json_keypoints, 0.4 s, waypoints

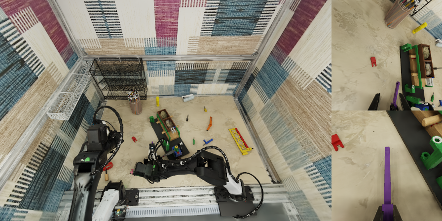R 207 132 52, 77 9 -64, 8 -100 -3, 12. L 233 291 268, 74 -8 -67, 33 -83 46, 23. Camera -111 61 889, 62 -2 -78, -3 -100 0
{"right": {"points": [115.6, 121.6, 128.8, 206.1, 147.7, 52.9, 208.7, 116.2, 51.8]}, "left": {"points": [144.1, 300.7, 348.1, 239.7, 273.7, 277.4, 225.6, 309.0, 257.8]}}

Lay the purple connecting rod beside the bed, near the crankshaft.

{"right": {"points": [110.0, 119.6, 119.9, 201.0, 137.4, 43.0, 202.7, 117.5, 43.1]}, "left": {"points": [132.3, 305.4, 340.9, 228.5, 287.7, 268.1, 212.1, 322.7, 250.4]}}
